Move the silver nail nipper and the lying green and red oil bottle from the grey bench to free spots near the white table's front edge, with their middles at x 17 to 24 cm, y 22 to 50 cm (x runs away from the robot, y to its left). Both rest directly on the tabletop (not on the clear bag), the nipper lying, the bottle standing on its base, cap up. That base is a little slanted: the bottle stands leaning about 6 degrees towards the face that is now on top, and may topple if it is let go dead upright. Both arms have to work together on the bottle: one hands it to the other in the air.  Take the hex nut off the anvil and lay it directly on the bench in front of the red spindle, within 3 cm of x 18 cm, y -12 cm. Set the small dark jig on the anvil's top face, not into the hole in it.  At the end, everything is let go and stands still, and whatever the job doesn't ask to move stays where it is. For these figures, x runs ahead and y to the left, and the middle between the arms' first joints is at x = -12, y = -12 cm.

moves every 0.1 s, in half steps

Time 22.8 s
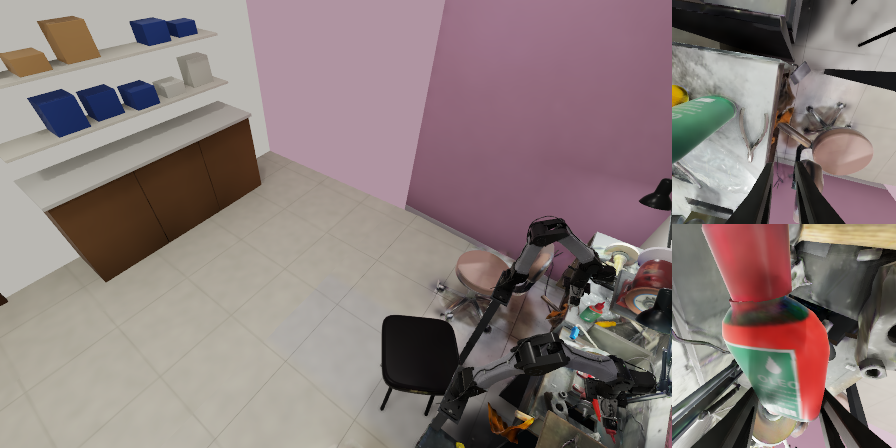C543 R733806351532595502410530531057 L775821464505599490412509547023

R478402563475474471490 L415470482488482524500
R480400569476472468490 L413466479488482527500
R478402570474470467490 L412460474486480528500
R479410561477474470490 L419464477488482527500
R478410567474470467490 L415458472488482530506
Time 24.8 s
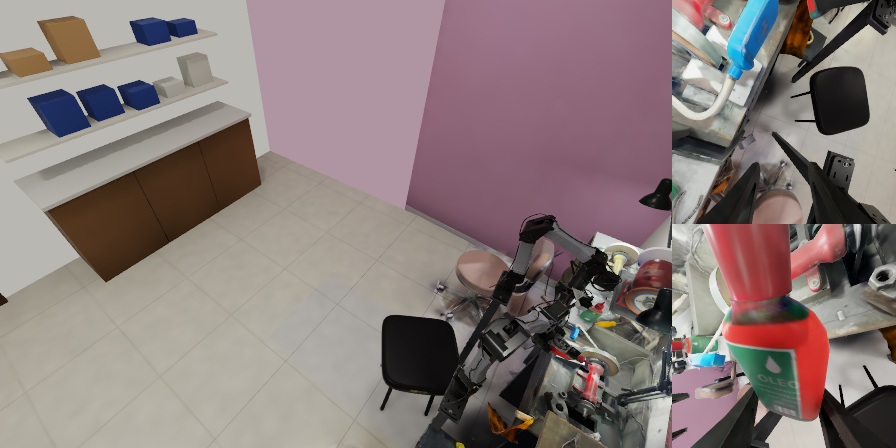C543 R713801397559581493430546446057 L740797436463584462408471525049

R496426561490472457490 L438432452490488540506
R496424554494478459490 L444438460491490535500
R494430560491474459490 L443434455492488536505
R495432559491474459490 L441432457491488537505
R495434552494478462490 L445436461493490533500
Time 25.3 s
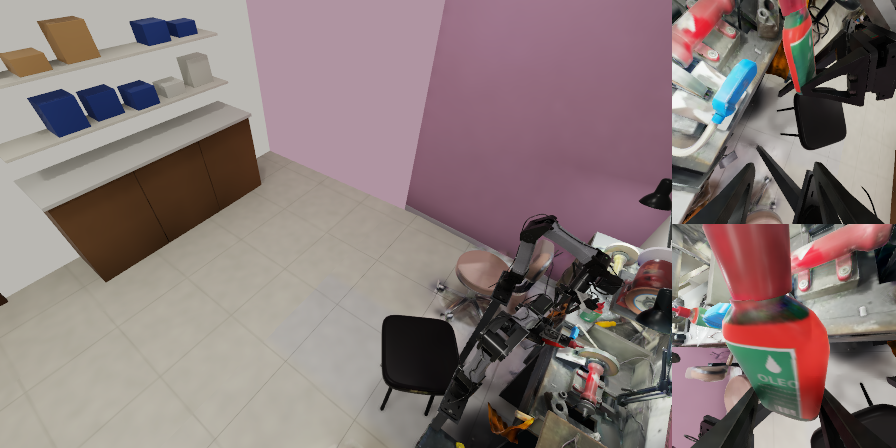C543 R710803407566575495445545429057 L733790428453576455412459524058

R497430552496478462490 L449438463493490533509
R500430546498482464490 L454444467493490530509
R499432541499484466490 L457444467492492529505
R498436540501486469490 L464448470492492526500
R500438533504488472490 L471450472491494522500
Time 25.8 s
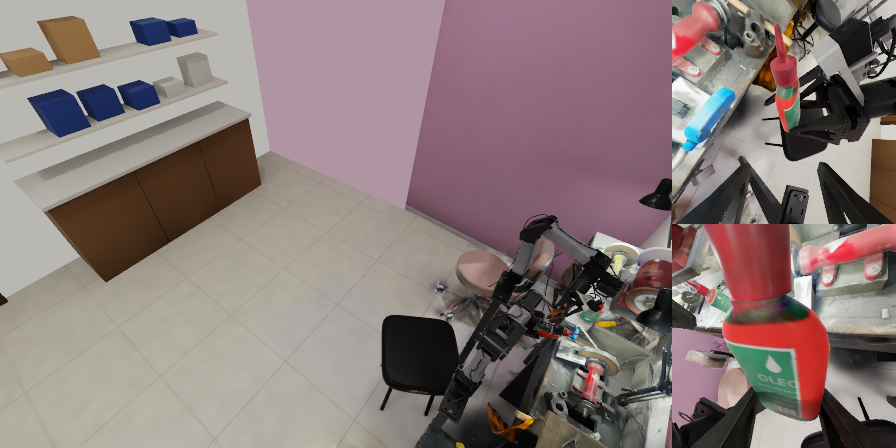C543 R709803414572569499458543420057 L727785423445568452417448520066

R499438528505490474490 L476454475491494517500
R501438527506492475490 L479458476491496515500
R498440527506492475490 L482460476490496513500
R498440527506492475490 L482458476489496511500
R498442527507492477490 L483458475487498510500
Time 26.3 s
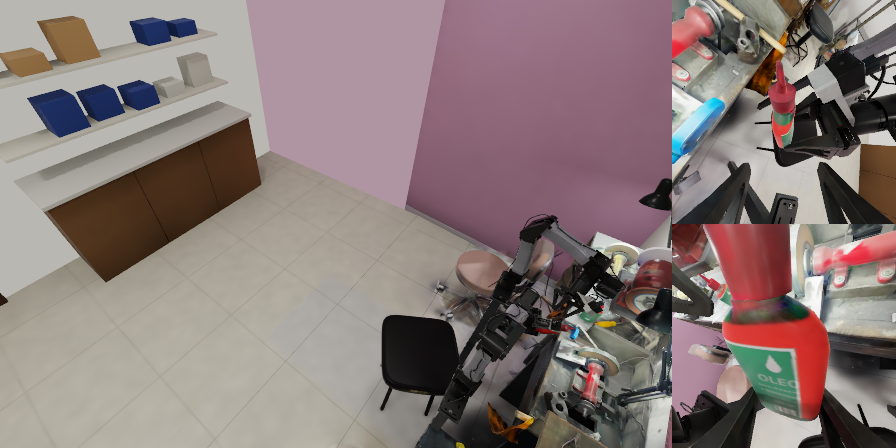C543 R708802417575567501464542417057 L724783420442564450420442518066

R500442523507494477490 L486458478489498509500
R500442520509496478490 L488462481488500507500
R499444516510498480490 L492464486489500506500
R500446513511498481490 L491468489491500505500
R500448513511498481490 L491468489490500503500
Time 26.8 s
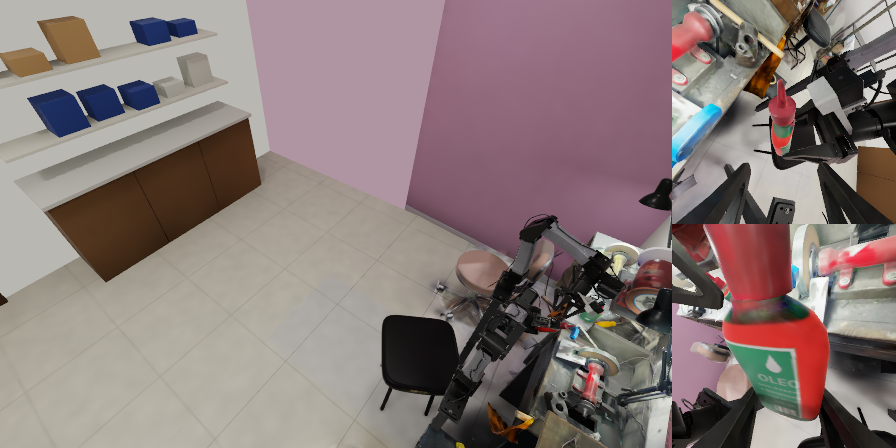C543 R708801418576565502466542416057 L723781419441563449421441518066

R500448513511498481490 L491468489490500503500
R499448511509500483490 L492474493491502502500
R500450507509500485490 L495480496494500502500
R502460503509502488490 L496488501
R503478500505502494490 L495494504
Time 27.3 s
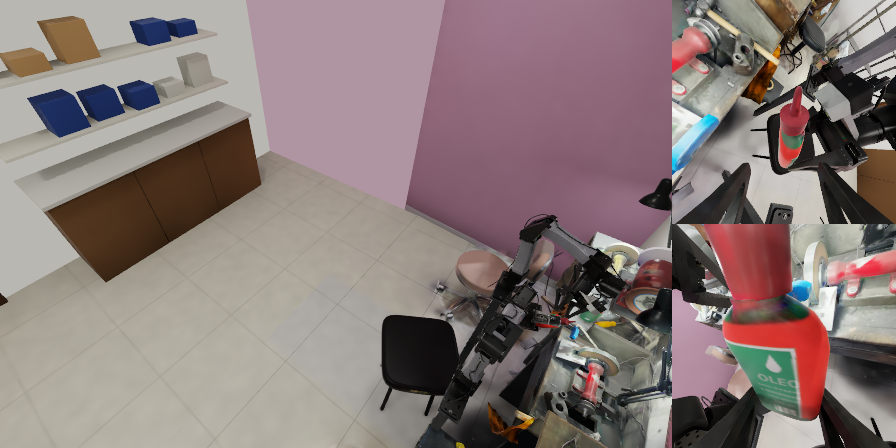C543 R708795420581559505470548418057 L723778417440560446422440520066

R502496499 L495496504
L498498504
R498504501 L498498504
R498504501
R500504500
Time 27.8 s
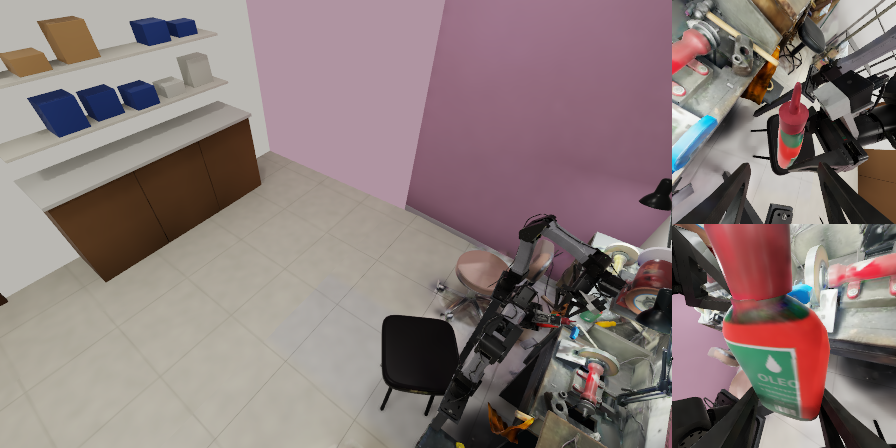C543 R708794420581558505470549418057 L723778417441559446422441521066

R500504500
R498504501
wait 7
L484514492502500499500
L468524484502502496500
L460534475
L471538469501498494500
L492534466500494493500
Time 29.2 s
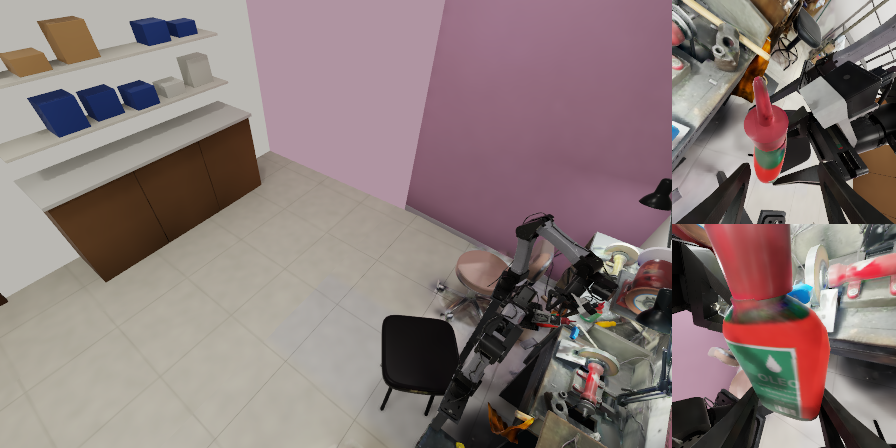C543 R708794420581558505470549418057 L714780416438560450424439522066

L500530467497494492500
L502528470495494491500
L502526476495494491500
L503524478497496492500
L505522476497496492500
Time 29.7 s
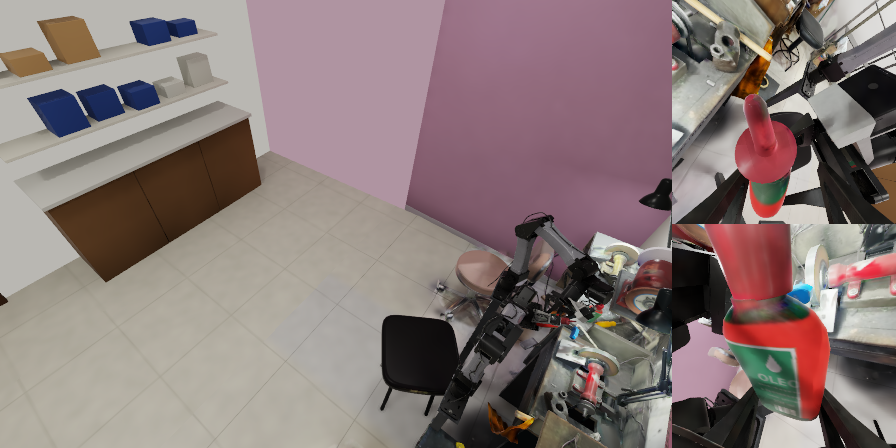C543 R708794420581558505470549418057 L712783413439560449423439520066

L505526476497496492500
L505526481498498494500
L509518483498498494500
L514508482495498494500
L515510483495498494460
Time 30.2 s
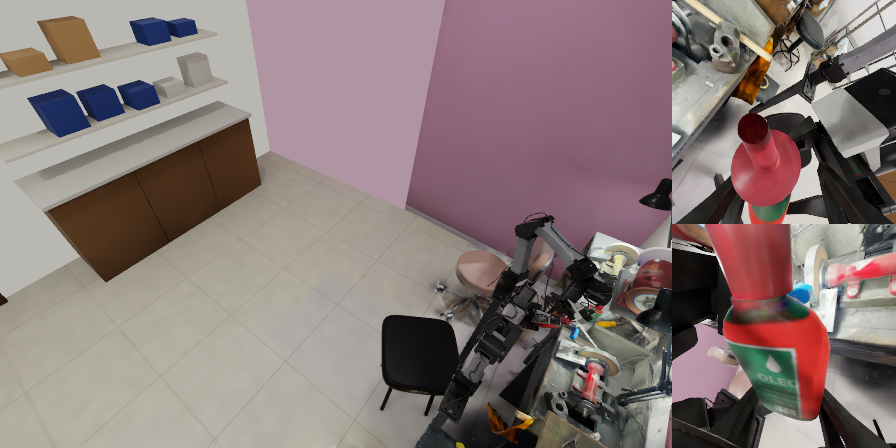C543 R708795420581558505470549418057 L711784413439560448423439520057

L515510483495498494460
L514508482496498495474
R502504496 L499500483492502503493
R502504496 L501500484492502503494
R500504497 L501500484494502502494
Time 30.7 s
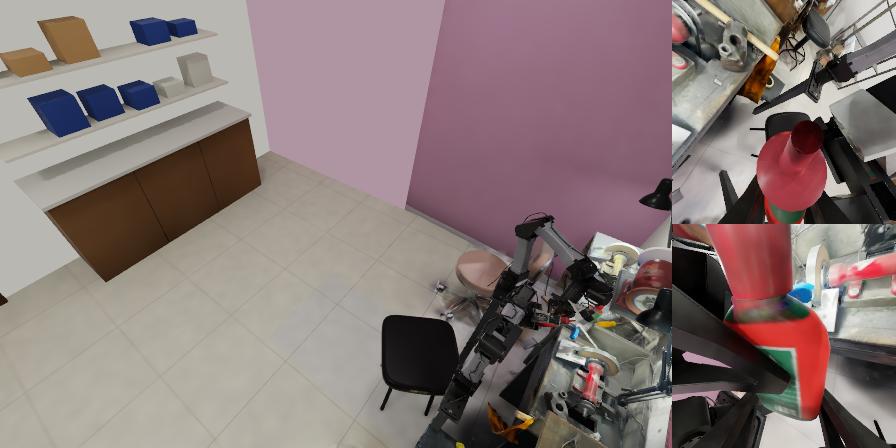C543 R708794420581558505470549418057 L713785412442563448421441518029

R502504499 L501500484494502502504
L502498486494502502500
L500498490494502502500
R501500504 L500496493
R499500506 L499496496
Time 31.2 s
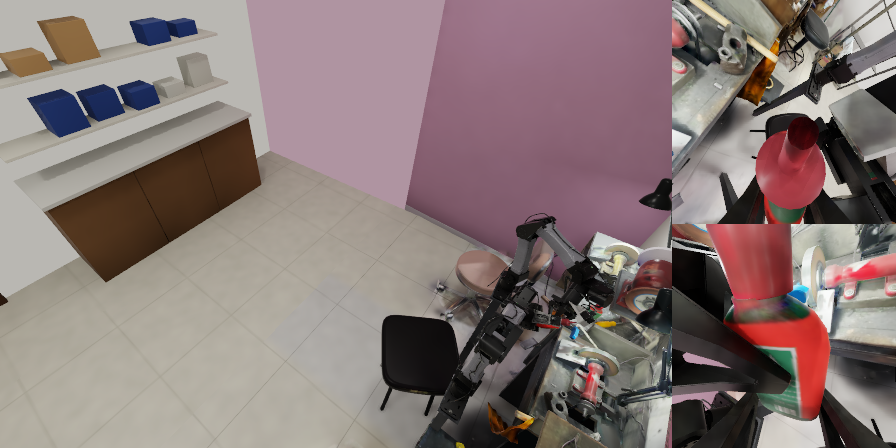C543 R708795419581559504469548418057 L713786411441562448421441519029

R500500507 L499496496
R500500507 L498496497
R500498507 L498496497
R500498507503496500517 L498496497
R500498507503496500517 L499494498
R500498507502498499512 L500496500
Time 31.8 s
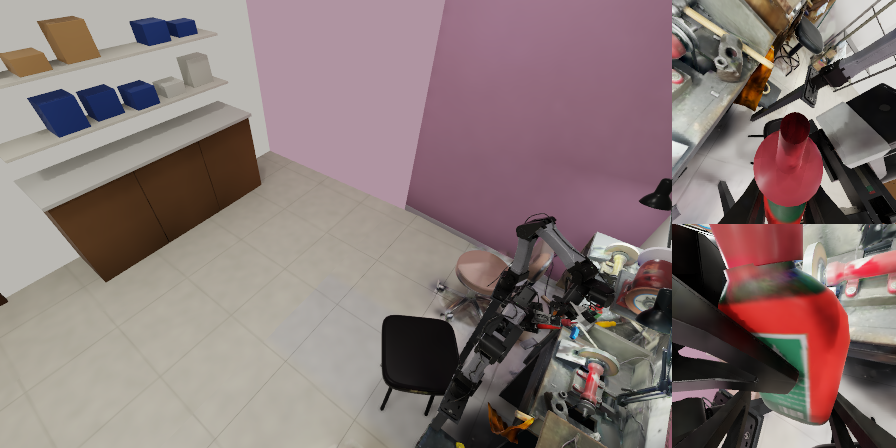C543 R708795419580560505469548418072 L713784409439557446423440524029

R501496502 L503508508508498497500
R503496500 L506512511509496495500
R502496499 L506512511509496495500
R500496500 L506512511509496495500
L506512511509496495500
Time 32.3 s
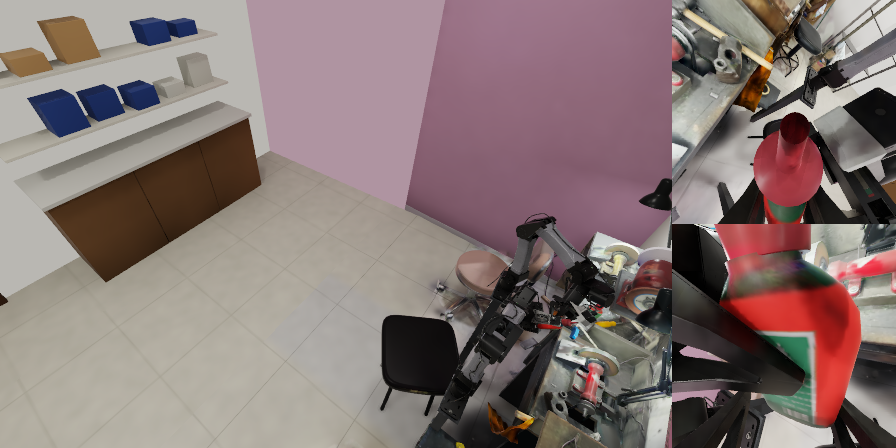C543 R708795420580559506470549418072 L713784409439558445423441523029

R479488496 L503510510509496495500
R460478490 L502508509508498497500
R445460487 L502504506
R436444479498502501500
R446448459496500511500 L517502519498492491500
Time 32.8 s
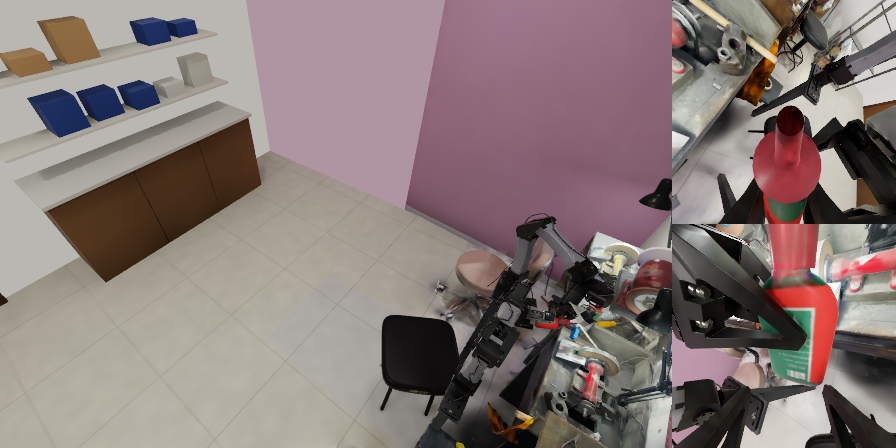C543 R701790422580559509474549417072 L713786411441561448422441519029

R456460440489496521500 L532504538496486488500
R467480437485494527500 L546502560495476484500
R469498440483490531500 L556502570494472482500
R469508453484488528500 L546502560495478484500
R471510459484486528500 L545508561498480484500
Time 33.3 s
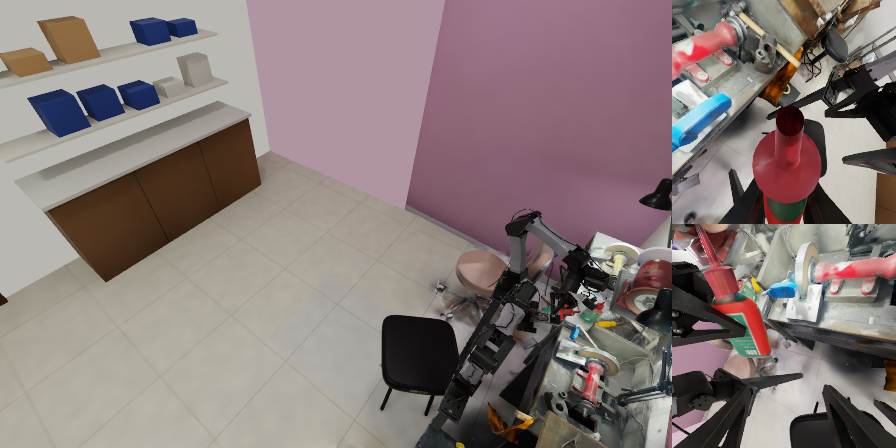C543 R697787414572569507471540413072 L723785421457565437414449506029

R474506460487486525500 L546512566498478484500
R477500460487488523500 L547512567498478484500
R479502456489488521500 L545510569498478484500
R482504453489488521500 L544512570499480483500
R483504452487488520500 L541514567499482483500
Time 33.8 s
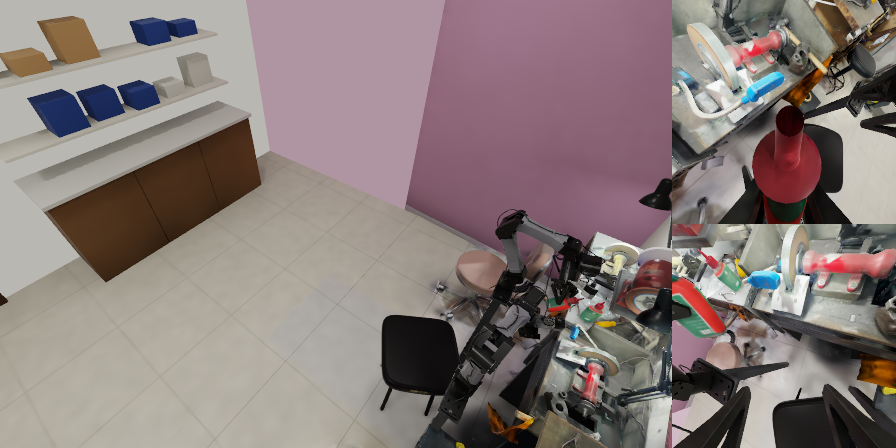C543 R696790407563577505471530409072 L735786434479567429410459488029

R484514449489488521490 L541514567499482483500
R485524448487488523490 L541514567498482481500
R486530445487488523495 L540516565498482484500
R487530447487488523500 L542516564497484482500
R487532447487488523500 L544516560497486482500
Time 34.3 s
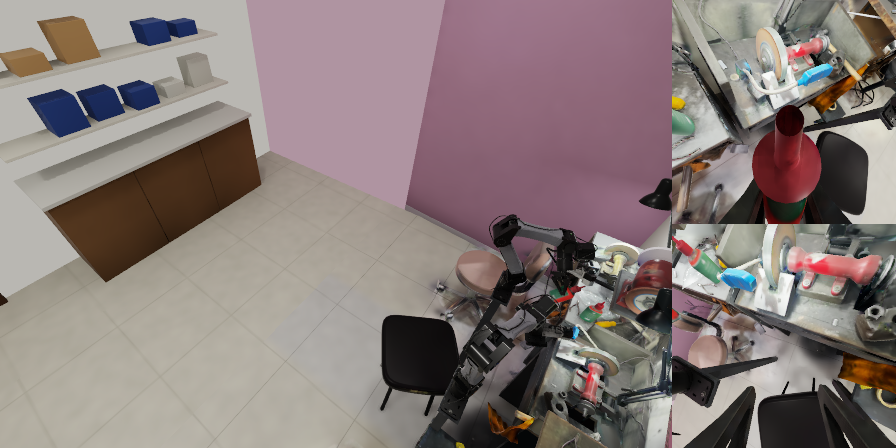C543 R698793399556583503472522407063 L747788449502569428410469468029

R487534447487488523500 L547514557495488481500
R484532462490490520500 L527510535495496486500
R488534464492490519493 L529512531493498488500
R491536462492490519493 L537514532491494489500
R495538451492492519500 L554516544491488485500
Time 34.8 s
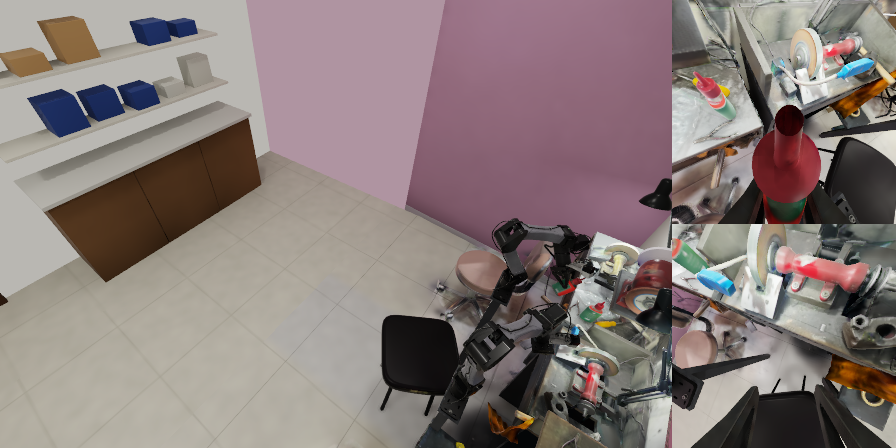C543 R700795391552585501474517405057 L757791460517570430412478457029

R490534465495492516500 L541512527490494487500
R490532467495490516493 L547510525491494482500
R494530466494490515493 L559508528490492477500
R500530457494492515500 L575514538489488476500
R496526468497492512500 L560510525490492480500
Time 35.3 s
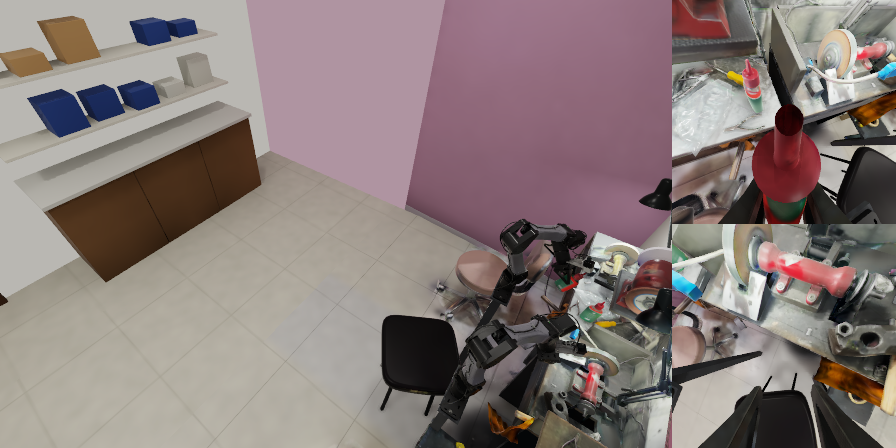C543 R702798384548588499476512404050 L766794469528569433416483448029

R500522470497492512500 L561508524490494477500
R501520469499492511500 L566508527492492476500
R507524460497492512500 L580514539490488475500
R505514471499494508500 L564510527491492479500
R505512474498492507491 L566508527492492476500
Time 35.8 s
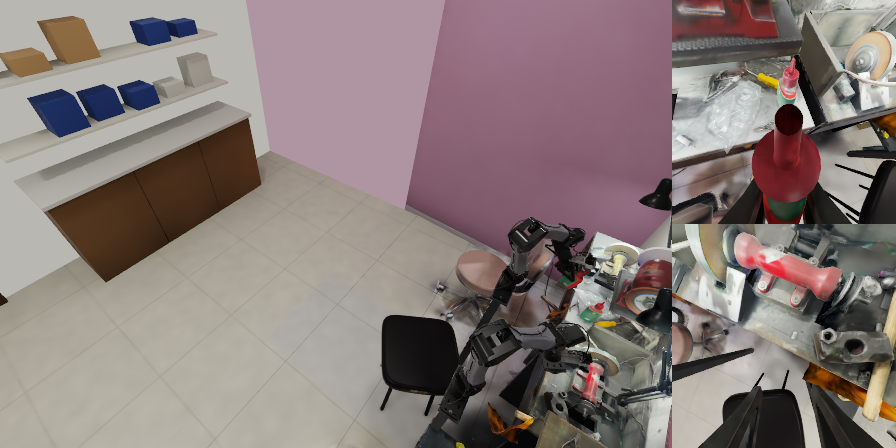C543 R704802377543590496477507403048 L777798476539566436419490442029

R509510473498492507491 L572506531490490475500
R514514462498492507495 L582512541490484475500
R512508470499494506500 L565508528491488479500
R515504473501492504500 L568504529492488476500
R518502474501492504500 L574504534492486476500
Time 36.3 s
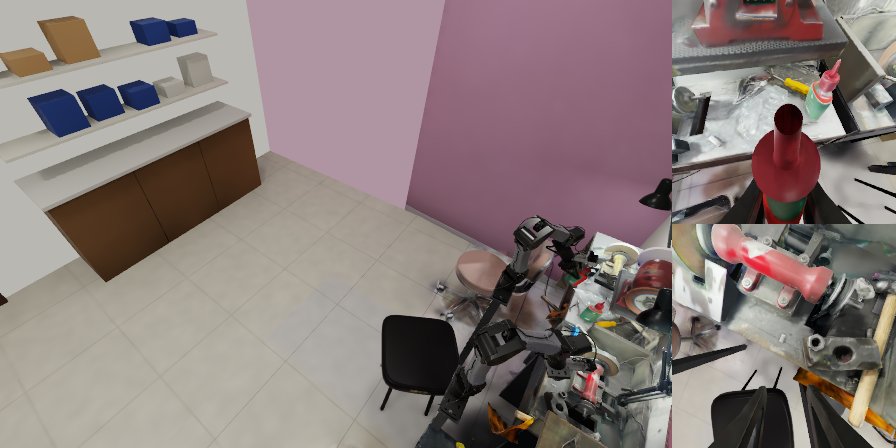C543 R706805370539592495480503402041 L788801483551561439424498435029

R520508464499492506500 L585510545490484475500
R512506473501494504500 L566506533491488479500
R513504477500494503500 L569504530493486478500
R517504479501494502500 L575506528493484475500
R522506473501494502500 L588516536493478475500
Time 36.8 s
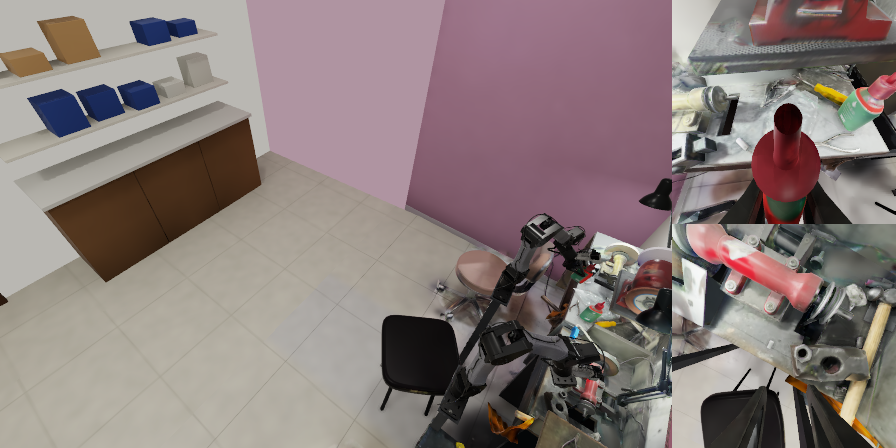C543 R708808365536593493482500402041 L800805489562556444432502427029

R517504479 L569512528494484479500
R515504481 L574514521497478480500
R517504482503494500500 L578516516499474478500
R518506481 L581526511500472480500
R515504486 L565516508499478483500
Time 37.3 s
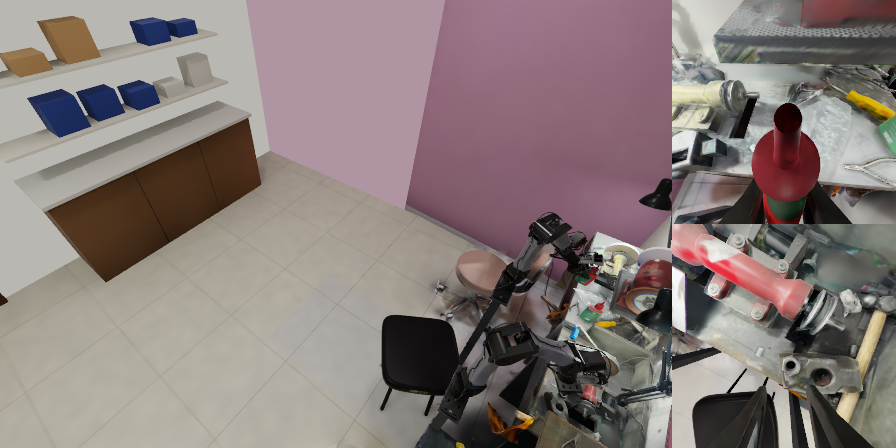C543 R711811360535594492483498401041 L811813492571552452443502418029

R508508491504496502500 L560506509501478482500
R502510493 L553502507501480482500
R500516493505498504500 L547510502499482486500
R497516492504500505500 L538514501499484488500
R494518495505500506500 L532506503500486487500
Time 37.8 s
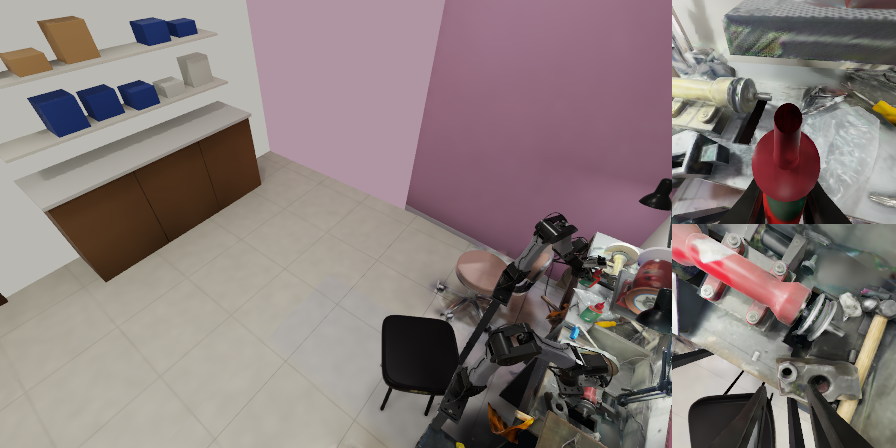C543 R712813359534594492484498401041 L817817492576551459452502413029

R495514496504500505500 L534496504501488484500
R495510496 L534492504501488484500
R498508497 L534492504502490483500
R496508495 L534492504503490485500
R496508495 L532490503503490485500
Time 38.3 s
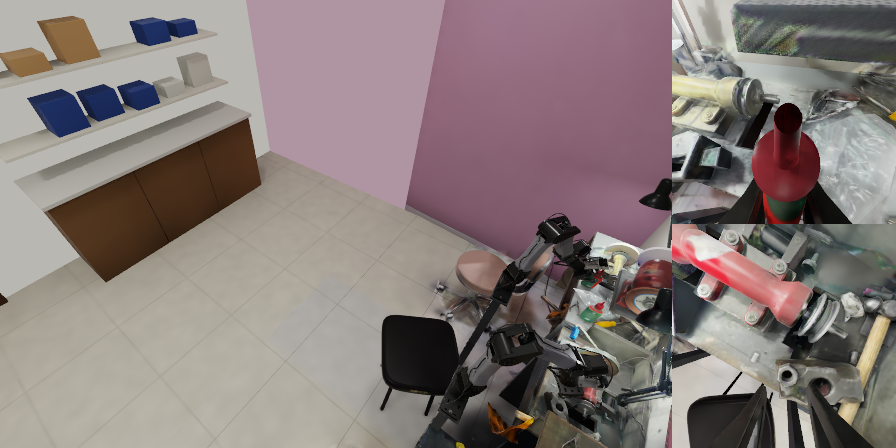C543 R712814359534594492485498401041 L820819492579550464457503410029

R496504495 L528488504502492486500
R498502497 L524484505502496486500
R498502497 L521482504502496486500
R498502497 L519482505503498485500
R498502497 L518482504503498485500
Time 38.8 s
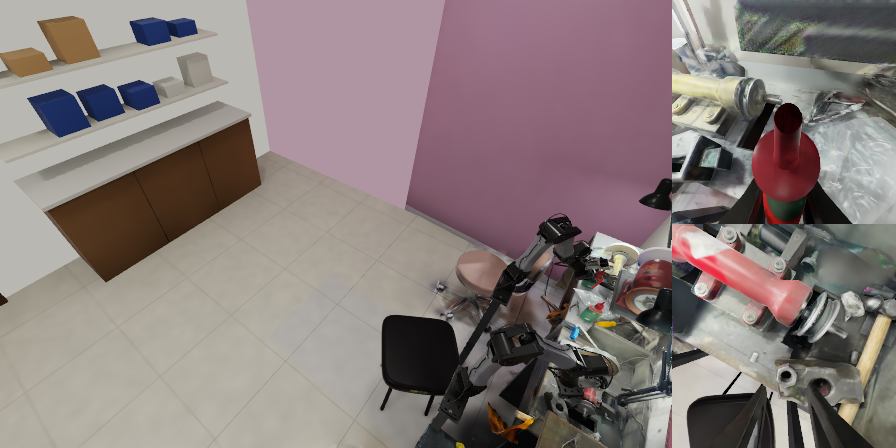C543 R712814358534594492484498401041 L821819493580549466459503409029

L518484504502498486500
L517486502503500488500
L511488501503500490500
L508488501501500492500
R496500501 L506490501501500494500
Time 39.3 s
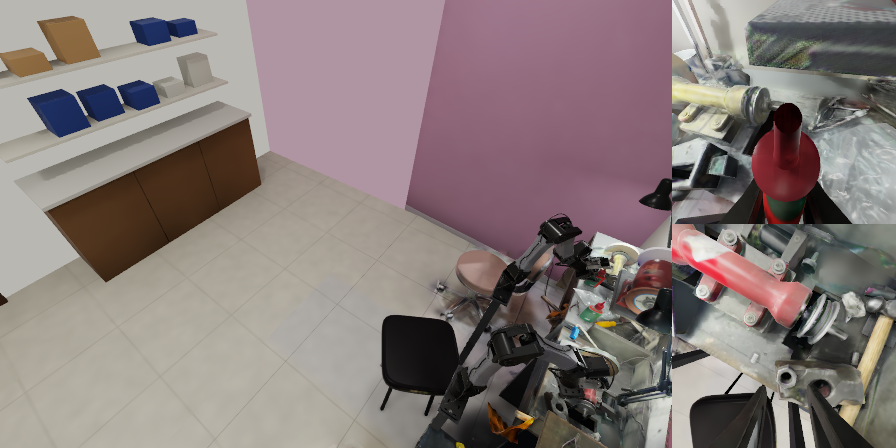C543 R713814358534594494484499401041 L824818493583545467460506409029

R494502499 L502494499
R494502499
R494502499
R494502499
hold
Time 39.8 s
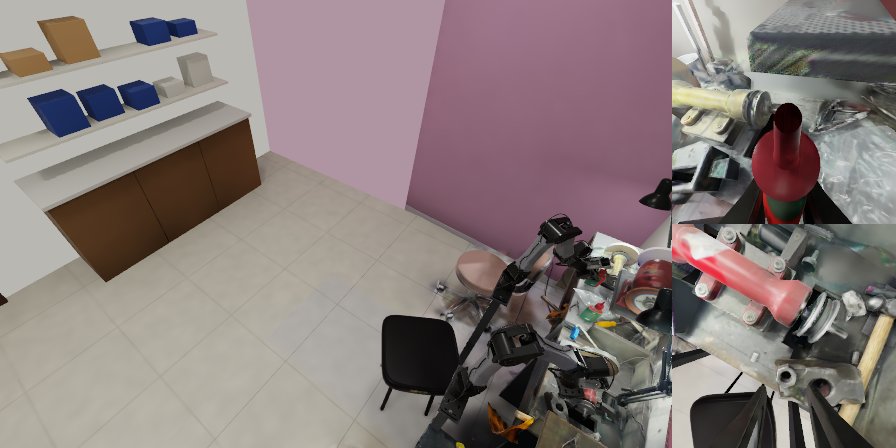C543 R712814358533594494484499401041 L824817493583544466460507409029

hold
hold
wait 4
R511504501498516497500 L494516499
R522508503496532495500 L490528497499500506500
R515526503496536498500 L492530499
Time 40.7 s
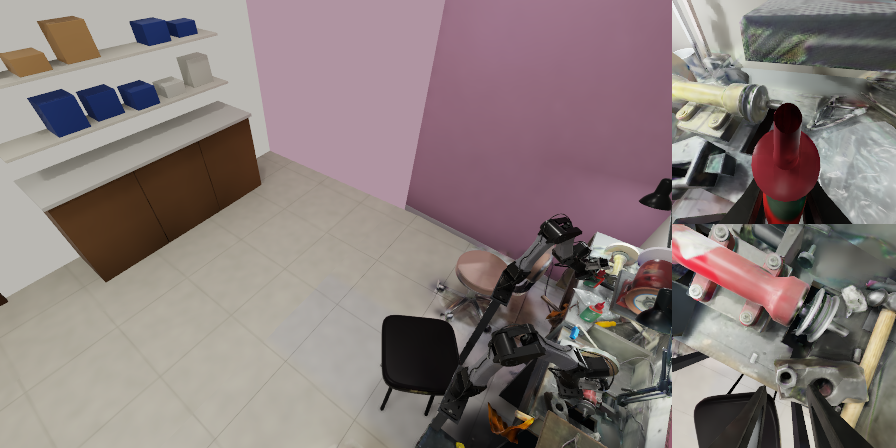C543 R712816359531595493479500402041 L822819493582546466460506409029

R506534501496536501500 L497524500
R500528497496528498500 L500514500
R503524490495522496500 L500518500
R501524489494518495500 L500522500
R501528492495512496500 L499524498
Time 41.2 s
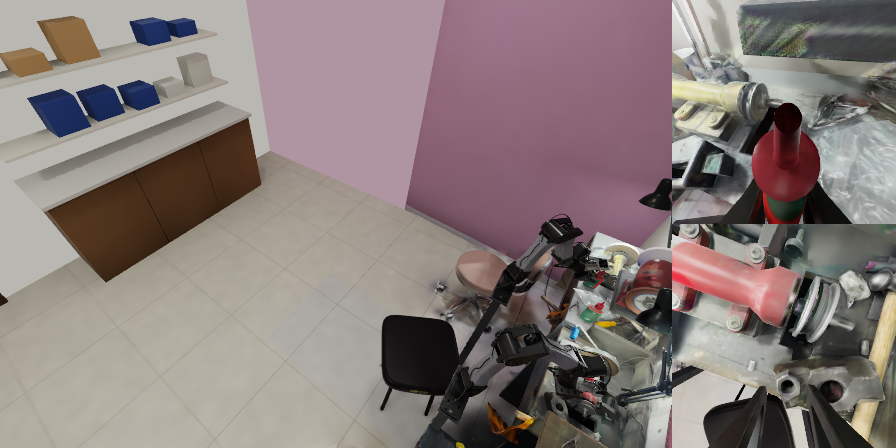C543 R712819359529595490468499405041 L823820493583544466460507409029

R501530494496508498500 L497528500
R502530496496506498500 L494530499
R502530496498506497500 L492534499499500506500
R505514496496506495500 L496524501
R508498497497504492500 L500514500499500506500
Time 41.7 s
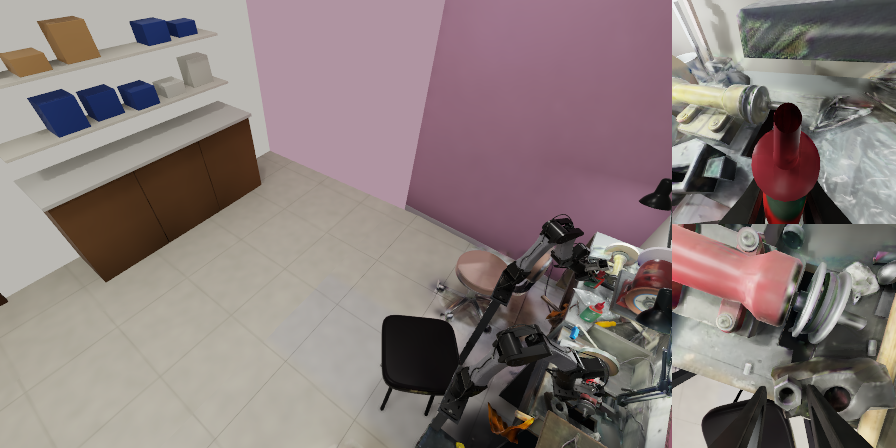C543 R712822359528595489467499405041 L824820493584543467460508409029

R510494497495504491500 L500514500
R509494495497504492500 L498514501
R508494497497504492474 L498514501
R508494497497504492474 L498514501
R509494498497504492487 L498514501
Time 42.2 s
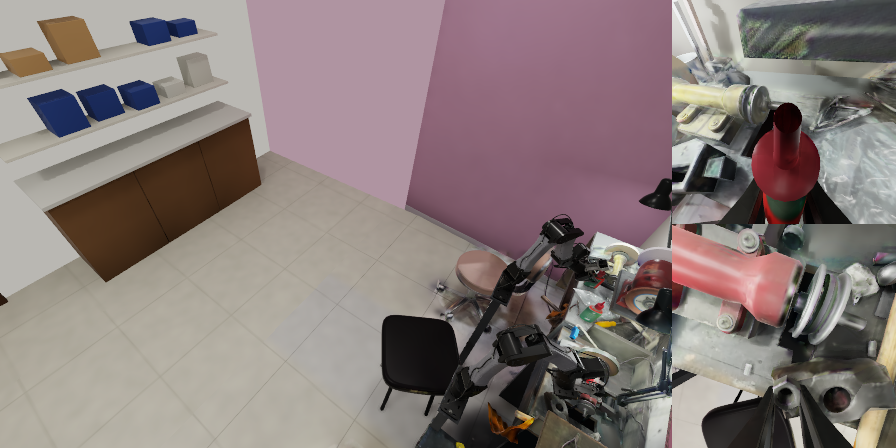C543 R712822359529595489467499405024 L824820493584543467460508409029

R509494498497504492493 L498514501
R508496497497504492493 L500514500
R504496495496504495493 L498514501
R500496497498504497490 L498514501
R499496498 L498514501
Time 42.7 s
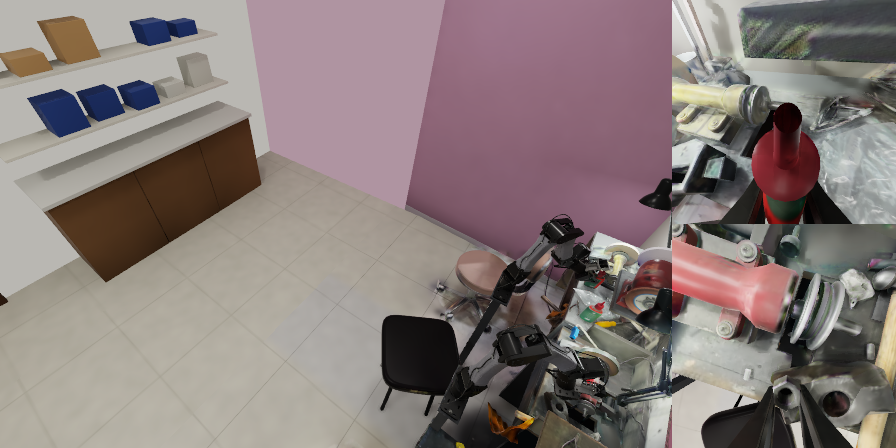C543 R713822358531594488466499406024 L824820493584543467460508409029

R498496501 L497512500
R498496501 L494512499
R500496503 L494512499
R500496503 L494512499
L494512499
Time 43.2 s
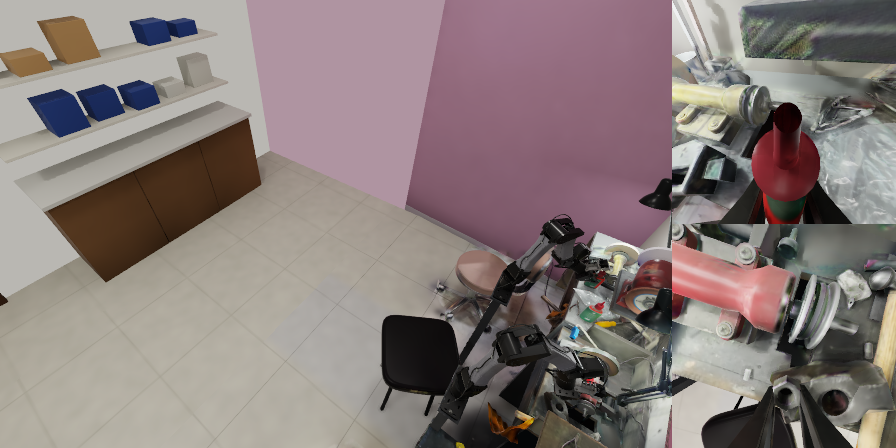C543 R713822358531594487465499406024 L824820493584543467460508409029

L494510499
L494510499
L494508499
L496508498
R502476503499500498490 L497500500500500500514
R505450504499500496490 L498492501500500500507
R512462526499504498490 L498496501500500500520
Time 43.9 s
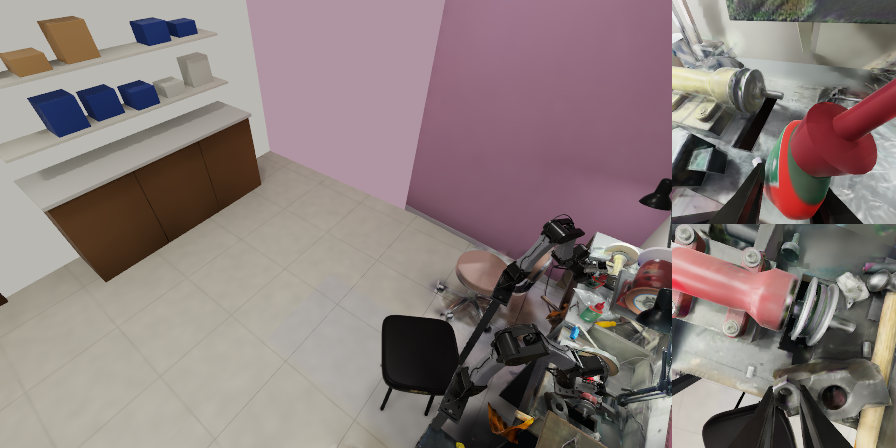C543 R714819359533594487465499406024 L822825493580549466459503409041

R521480547500508503490 L507480502503500490514
R525504569501512504490 L499466508503500485509
R523524576502516509490 L490460513505500484500
R515532552501518512490 L487456513505502484500
R523540543499518511490 L489440516504502479500
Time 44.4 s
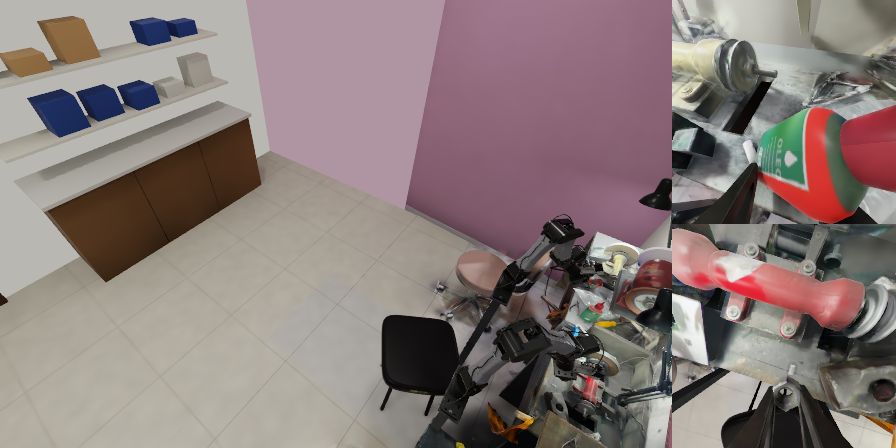C543 R719817374534593488462501407024 L818829493577553466460500409051

R532544538497518510490 L492428516505502476500
R529542531496514508490 L499424511505504474500
R528550526496510505490 L497420510505506474500
R531552517495510504490 L493418510504506472500
R522560503494508505490 L481412515504506472500
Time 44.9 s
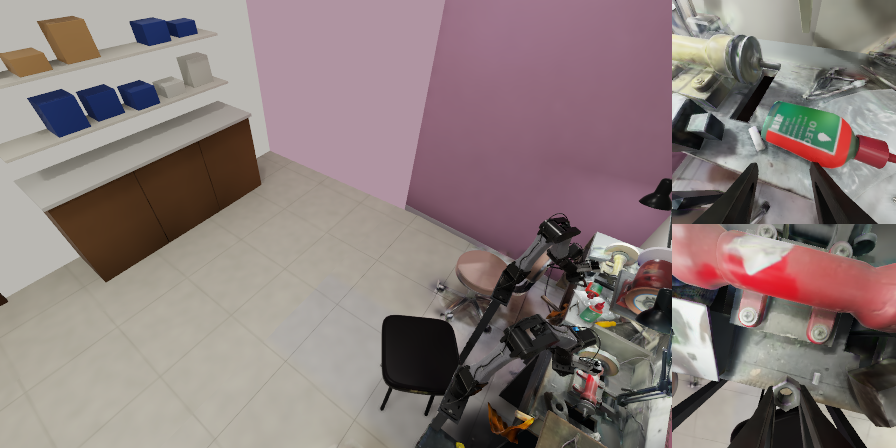C543 R724824380531594485457499410024 L814827495578554467461499408051

R512564499496506505490 L478410517504506472500
R501552492496504505490 L484416512505506474500
R499546488496502505490 L485422509505508474500
R497546487498502507490 L485430507505508476500
R496546485496502508490 L483432508505506476500
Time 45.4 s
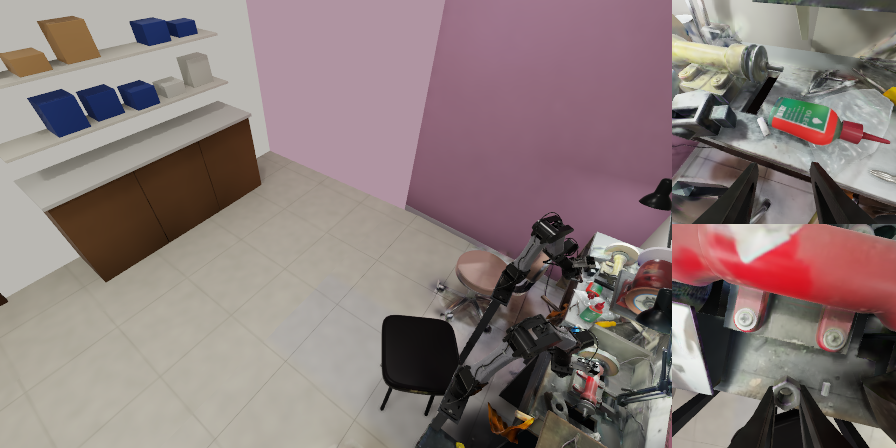C543 R725828381531594484456500410024 L808822498579552467461500408051

R496546485496502508490 L489432506506506475500
R495544486496500508490 L491434505506508475500
R495542486496500508490 L498438504506508475500
R499538488498500507490 L499436506506506475500
R501534492 L498434504506506475500
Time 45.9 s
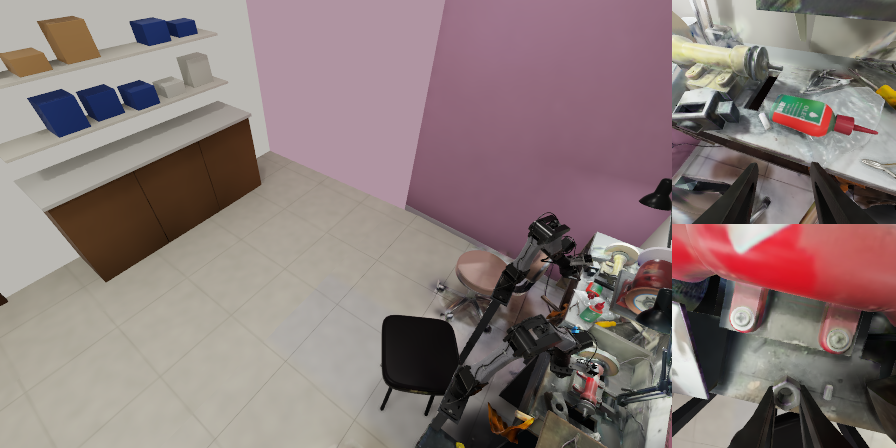C543 R725829381531594484456500410023 L805820499579552467461500408051

R502532493498500504490 L498432507506506475500
R501532492 L502434506506506475500
R501532492 L504440502507506477500
R497532490498500507490 L507444500507506477500
R495532491498500507490 L510444500506506475500
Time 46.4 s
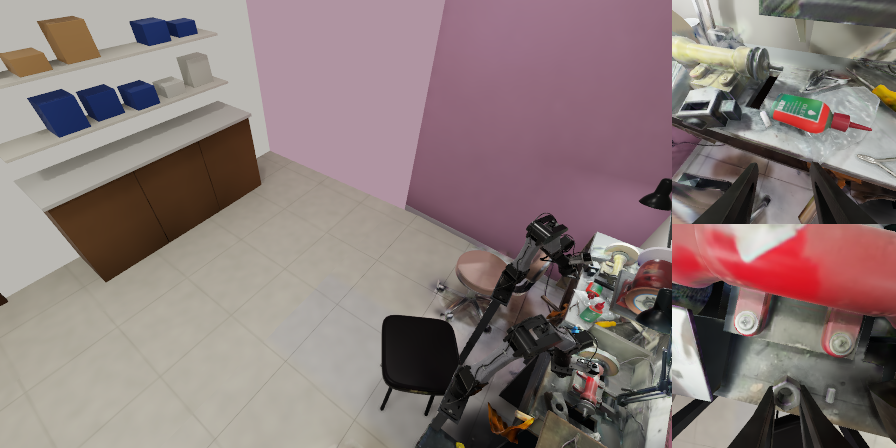C543 R726829381533593485456501410023 L804819500578552467461499408051

R495534491498500507490 L511442501506506475500
R495534491498500507490 L511442501506506475500
R495530491498500507490 L511448501507504477500
R495518491 L511462501505504481500
R500506493 L510478503505502486500
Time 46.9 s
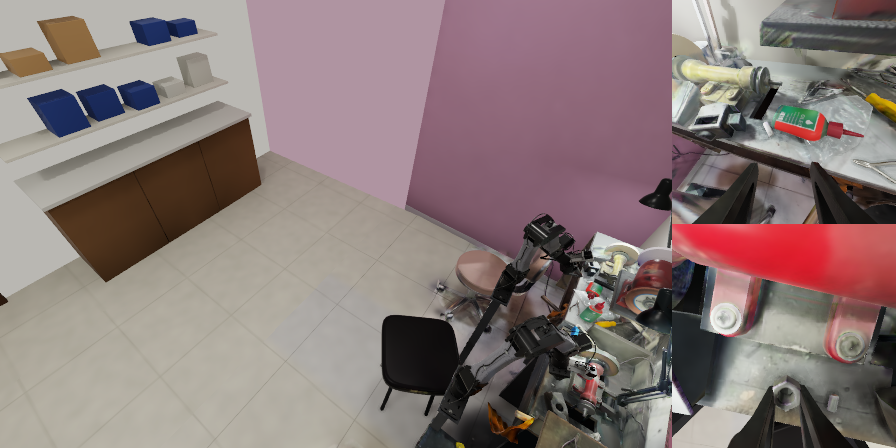C543 R725833380530594484456499410023 L804813499582546465459504409051

L508486504504500492500
L505492504
L504496502
hold
hold
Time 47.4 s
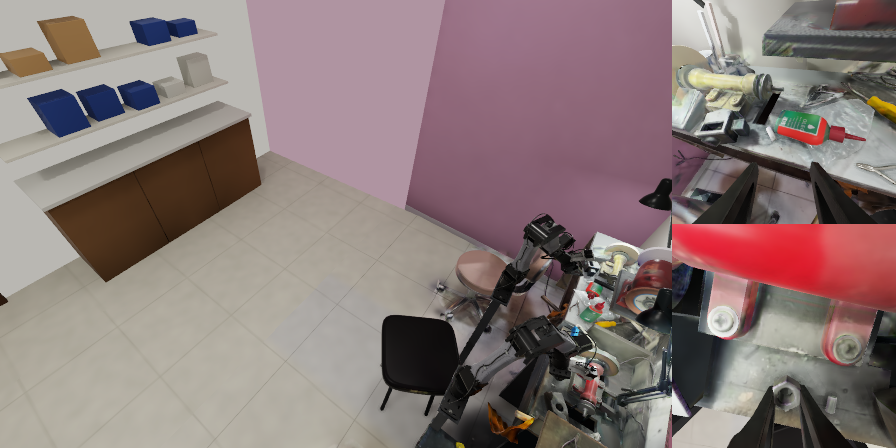C543 R725833380530594484456499410023 L805811500583544466459506409051

hold
hold
R500500500500500500514 L495508491495492506500
R498500501500500500512 L491514479490486513500
R504486502500500497508 L492520470481476522500
